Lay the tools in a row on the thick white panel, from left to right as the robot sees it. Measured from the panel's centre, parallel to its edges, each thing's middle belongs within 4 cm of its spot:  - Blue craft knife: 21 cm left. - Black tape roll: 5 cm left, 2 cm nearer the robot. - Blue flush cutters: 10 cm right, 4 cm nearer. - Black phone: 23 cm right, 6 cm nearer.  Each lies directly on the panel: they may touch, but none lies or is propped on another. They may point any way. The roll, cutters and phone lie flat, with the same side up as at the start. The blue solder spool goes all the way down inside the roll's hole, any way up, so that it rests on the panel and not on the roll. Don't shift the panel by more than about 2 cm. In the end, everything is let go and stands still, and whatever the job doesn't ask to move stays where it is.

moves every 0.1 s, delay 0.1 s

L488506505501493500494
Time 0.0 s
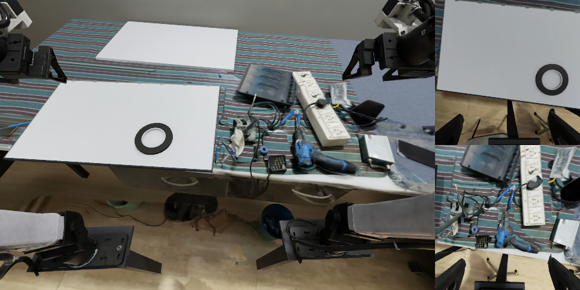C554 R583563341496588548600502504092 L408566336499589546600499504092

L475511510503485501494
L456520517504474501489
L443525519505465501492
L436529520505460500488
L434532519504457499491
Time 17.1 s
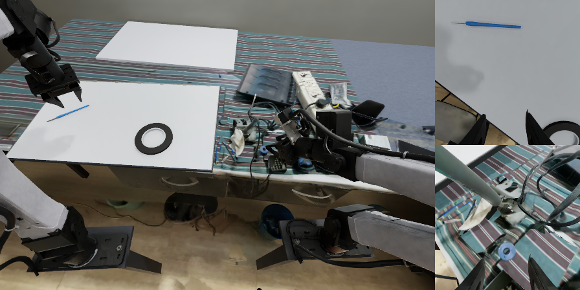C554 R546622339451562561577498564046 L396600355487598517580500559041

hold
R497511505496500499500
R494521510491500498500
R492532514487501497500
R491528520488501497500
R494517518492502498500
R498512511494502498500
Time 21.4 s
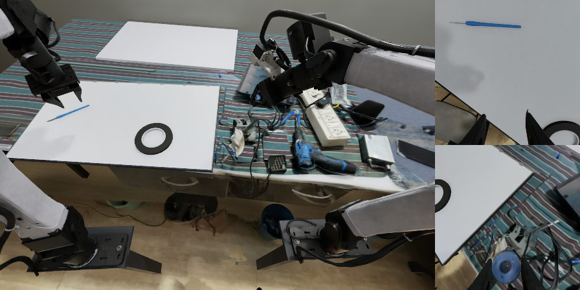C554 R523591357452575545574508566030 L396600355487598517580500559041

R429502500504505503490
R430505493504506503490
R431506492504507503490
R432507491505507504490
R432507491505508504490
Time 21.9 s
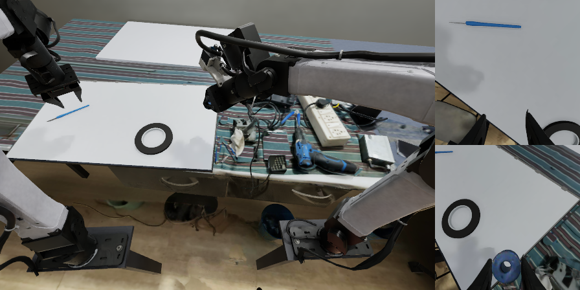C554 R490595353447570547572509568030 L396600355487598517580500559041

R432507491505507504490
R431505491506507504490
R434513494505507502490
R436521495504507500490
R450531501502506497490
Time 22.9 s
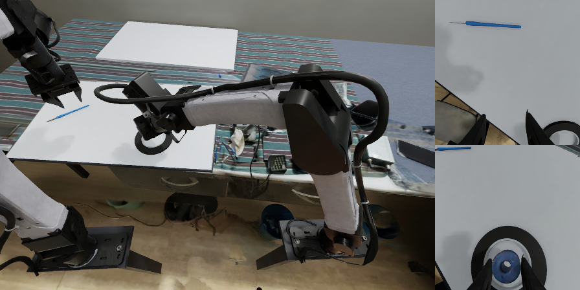C554 R450612347451570551576505565030 L396600355487598517580500559041

R499495501503502500490
R499495501
R498495501
R498496500
hold
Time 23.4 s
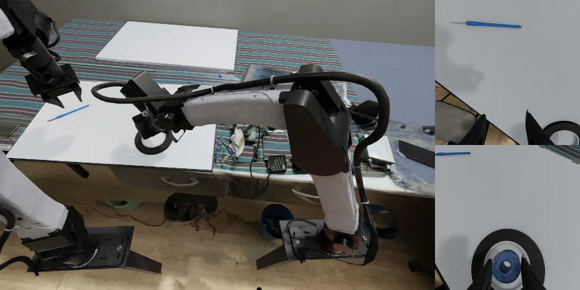C554 R450611348452569554577504564030 L396600355487598517580500559041

hold
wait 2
R500509498499500499490
R499518496498499497490
R499526495497499496490
R498533494497500495490
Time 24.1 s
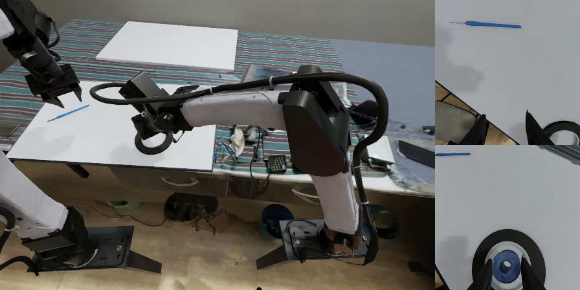C554 R450612347453570554577503564030 L396600355487598517580500559041

R499530495497500495490
R501526497497500496490
R502517499498500497490
R502513500
R502510500
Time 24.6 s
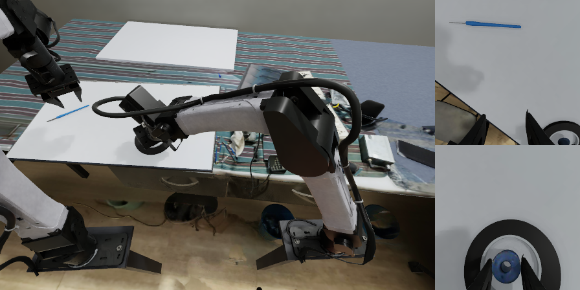C554 R449621346456574552577501564030 L396600355487598517580500559041

R502510500
R502509500
R502509500
R502509500
R502509500
R502508500
R502507500
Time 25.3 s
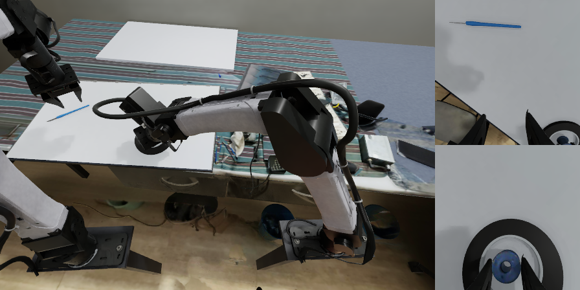C554 R449622346456574552577501564030 L396600355487598517580500559041

R502505500
R502504500
R503503500
R502503500
R502502500
hold
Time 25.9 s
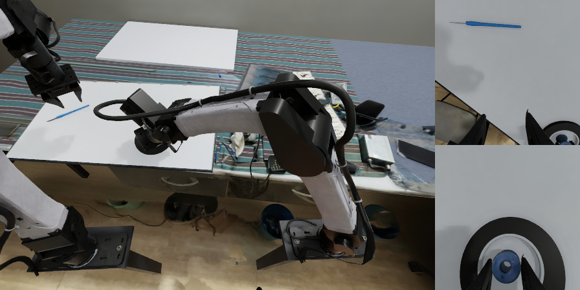C554 R449623346457574551577501564030 L396600355487598517580500559041

hold
hold
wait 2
R500500499500500500514
R500500500500500500510
R500500500500500500508
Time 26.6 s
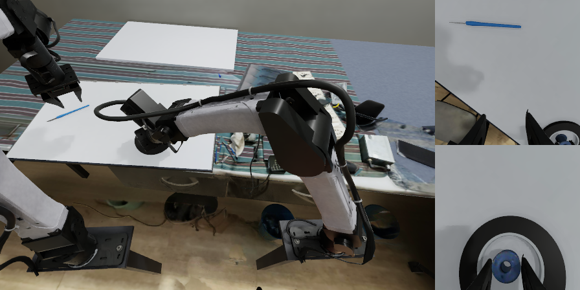C554 R450623345457574551577500564041 L396600355487598517580500559041

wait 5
R500484500501500503500
R500469500503500505500
R501448501504500509500
R502426503506500512500
R516423511504501510500 L514503497501507500500
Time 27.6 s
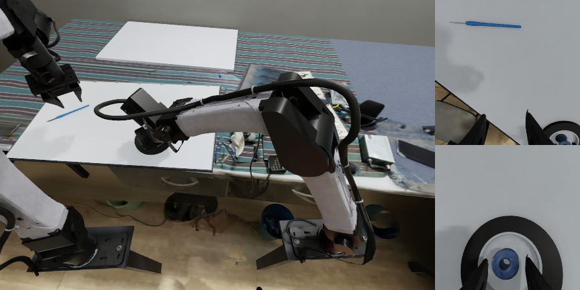C554 R450617345454572552577502564040 L396600355487598517580500559041

R531435517501502505495 L529506494502514500500
R551454529497503498491 L551507489503525500500
R562467535495503494493 L566503487506534500500
R565470535494503493493 L573503485507538500500
R563467533495503494500 L574505483506540500500
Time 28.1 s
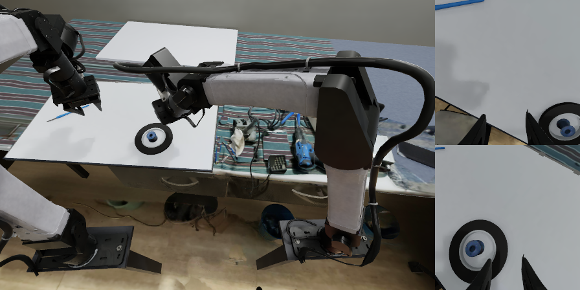C554 R471606356464579549582502557029 L416605351493597523594499534041

R561462532497506497495 L574507483505540500500
R560458532499509499500 L574508483505540500500
R563458531500515500500 L573508483506540500500
R565460530501519501500 L573508482506540500500
R568462529502525502500 L564506484505536500500
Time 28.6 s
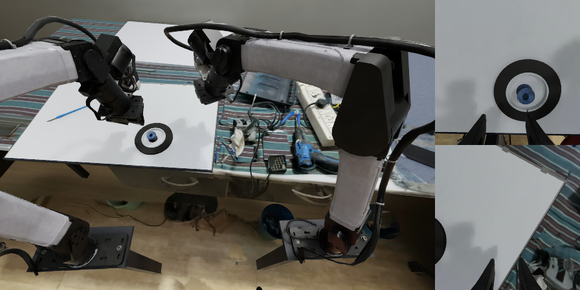C554 R500602368481587545591499542025 L447610344507596528598498481041

R570464529503529503500 L556504486505531500500
R573466530504533504500 L533502492503520500500
R574468530505534504500 L515502495501512501500
R575472529507536505500 L504502499501506501500
R576476528509537506500 L503502499500504501500
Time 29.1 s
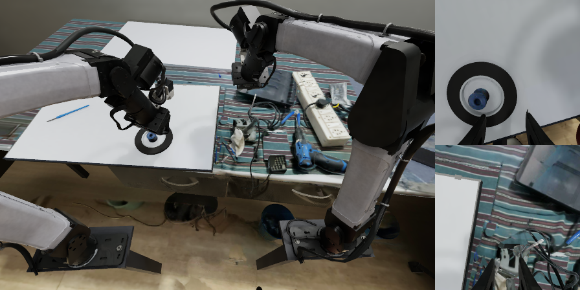C554 R529599380499589546600500501025 L461611341515594529591499458041

R577482525512538508500 L503502499500504500500
R577490523513538509500 L503502499500504500500
R576502518511537509500 L503502499500503500500
R573509516511536509500 L503501500
R561521510509530507500 L502501500
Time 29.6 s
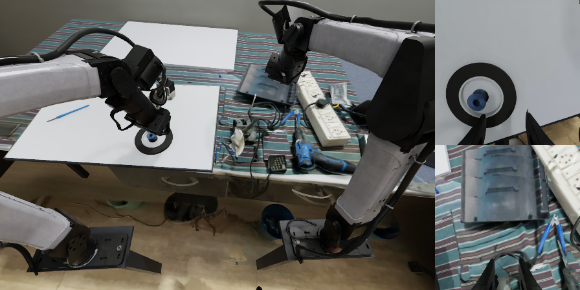C554 R559602391514583554588514455025 L461611341515594529590499455041

R550530505508524505500
R533536499504515503500
R522538496502509501500
R513525496500505500500
R508514496498503499500
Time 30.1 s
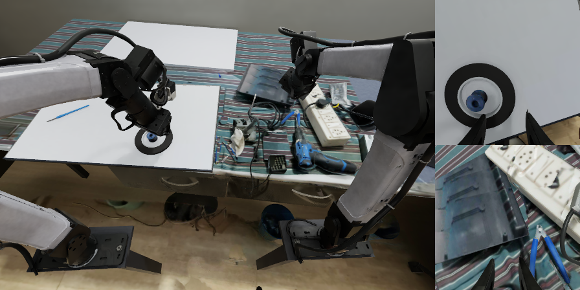C554 R572616393521580557577523440025 L461612341516595529589499455041

R506504498
R505500500
R505500500
R506500500
R505500500
R504500500
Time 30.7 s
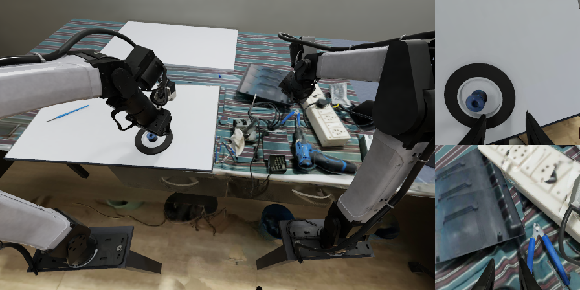C554 R572617392521580556576523439025 L461612341516595529589499455041

R502500500
hold
hold
hold
hold
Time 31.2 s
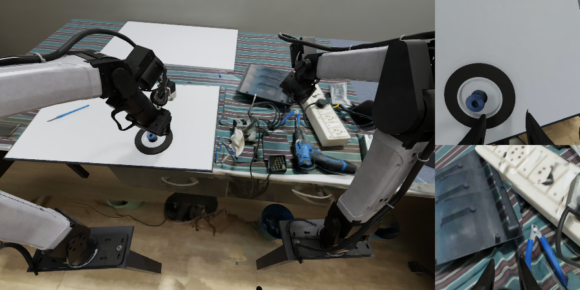C554 R573617392523580556576522438025 L461612341516595529589499455041

L503510502498498501500
L506520503495497502500
L504529501491496504500
L501531500489496506500
L500522501492497505500
L500514502495498503500
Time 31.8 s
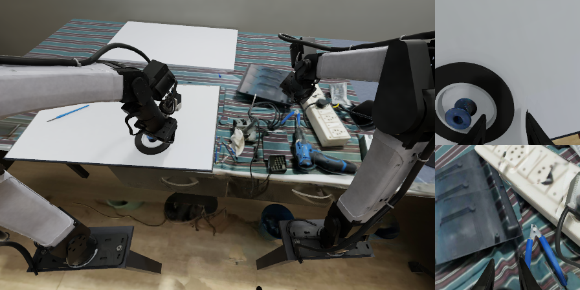C554 R573617392523580556576521438025 L463625340509598516590499456041

L500503504498498501500
L501500504
L501497505500498501500
L501498505
L501497505
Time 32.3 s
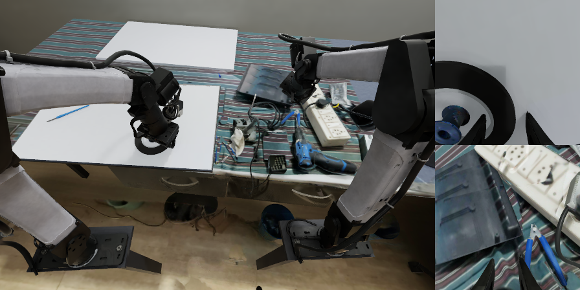C554 R573617392523580556576521438025 L462627339508599513590499457041

L501498505
L501498505
L501498505
L501498505
L501498505
L500498504
L500498502
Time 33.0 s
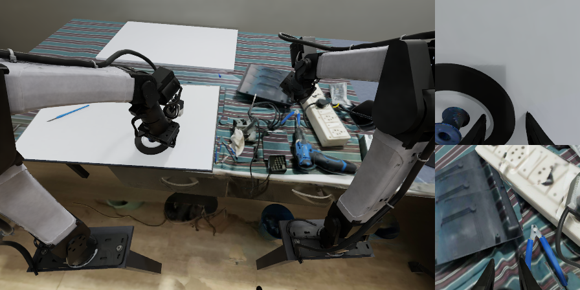C554 R573617392523580556576522438025 L463627340507599513591499458041

L500498501
L500498501
L500498501
L500498501
L500498501
L499498501
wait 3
L499499500500501500460
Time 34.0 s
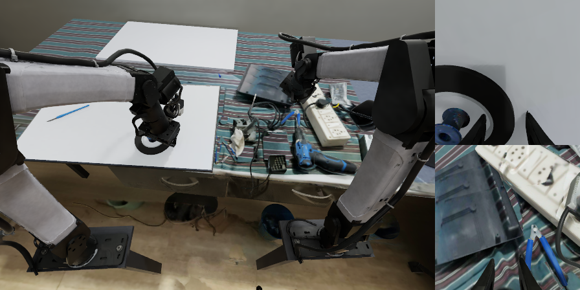C554 R573617392523580556576522438025 L463627340508599513591499458041

L499499500500501500460
L499499500500501500474
L500499500500500500474
L500499501500500500474
L492498504
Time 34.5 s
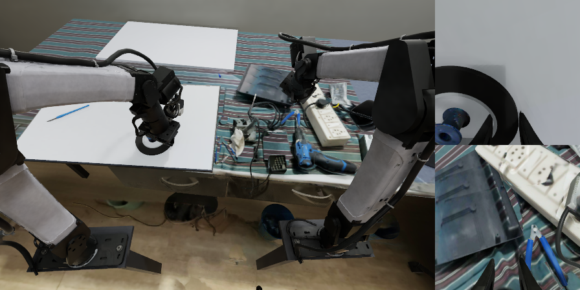C554 R573617392523580556576522438025 L463626340507599513591499458027

L484498508
L472498513
L462498518
L458498520
L458499520501504499490
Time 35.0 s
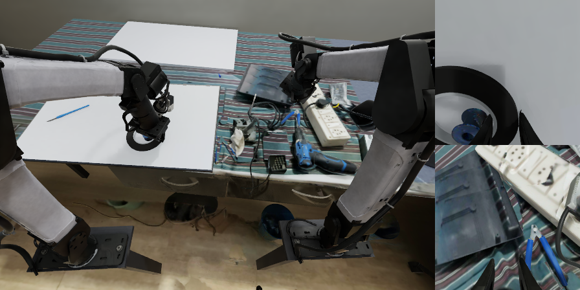C554 R573617392523580556576522438025 L451626346505599514592500461027

L459500519500505499490
L460502519500505499490
L460503519499505499490
L459503519499505498490
L461503519499505498490
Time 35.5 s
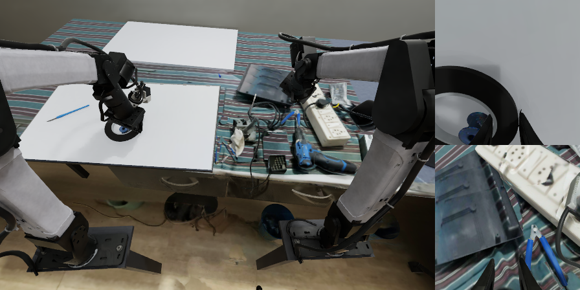C554 R573617392523580556576522438025 L432626355504599514592502461027

L462503518500505498490
L472503514500505498490
L479504510499504498490
L491504506499504497490
L498503503499503497490
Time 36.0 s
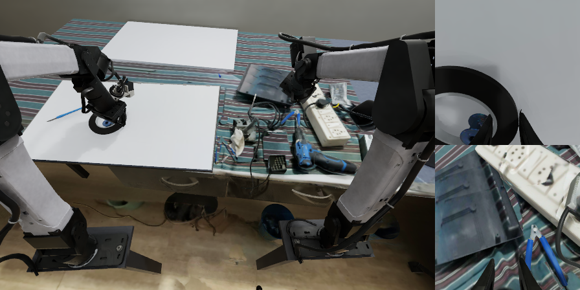C554 R573617392523580556576522438025 L419626360504599514591502459027

L502502501500502497490
L503502500
L502502500
L502502500
L502502500
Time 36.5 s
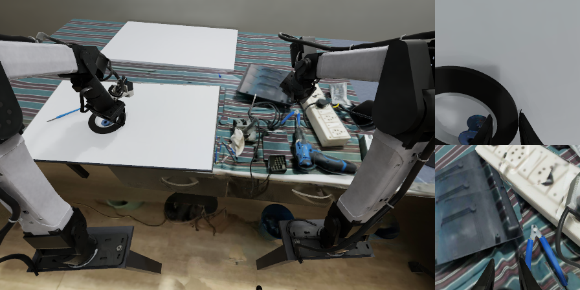C554 R573617392523580556576522438025 L419626361505599513591501458027

L501503500
L501503500
L500503500
L500503499
L500502499
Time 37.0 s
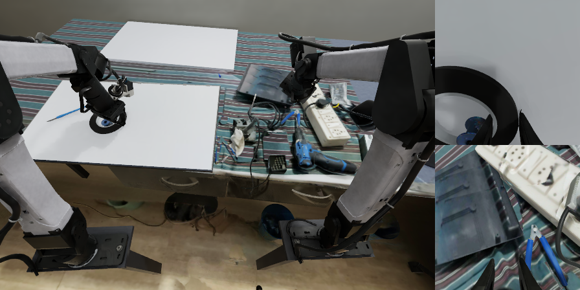C554 R573617392523580556576522438025 L419626361507599514590499457027

L500502499
L500502498
R501512496497500499500 L500502498499500500514
R502524493494500499500 L500501498499500500510
R503536489491500499500 L500501498499500500508
R504544486489500499500 L500501498
R505546483488500499500 L500485499504500501500
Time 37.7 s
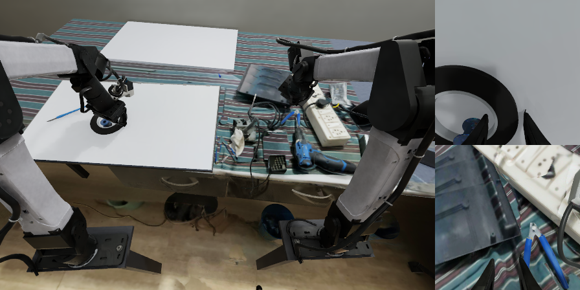C554 R574624392523583551576517437025 L419626361507599514590499457037

R505548481487500499500 L500469500509500501500
R503540483490500499500 L497448501515499501500
R502532485492499499500 L495429503521498502500
R501523488494499499500 L476434498515489501500
R501518490495499499500 L459447493507480500500
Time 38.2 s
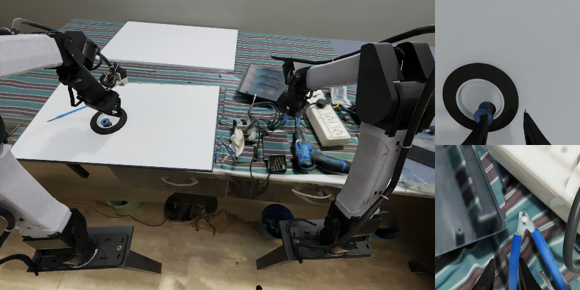C554 R575636388525588542575510435025 L417611361506596529591507460037

R501515491496499500500 L439460493499469498504
R501513492497499500500 L430462495497463497500
R501512492497499500500 L433469497497464497500
R501513492497499500500 L441478497495467498500
R501513492497499500500 L465486499497479499500
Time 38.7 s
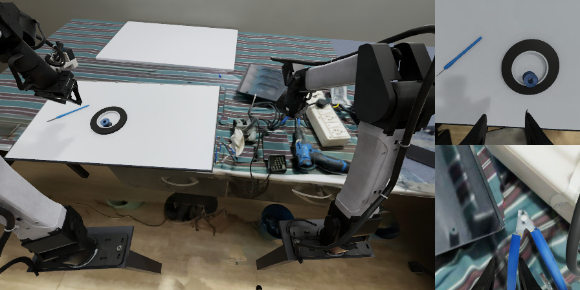C554 R575637388525588541575509435025 L391600356501598521600499500040

R501513492497499500500 L483489503501488501500
R501512492497499500500 L495491502501494502500
R500512492496499500500 L497491501501496502500
R499509493497499500500 L497491502501497502500
R499502497 L497491502501497502500
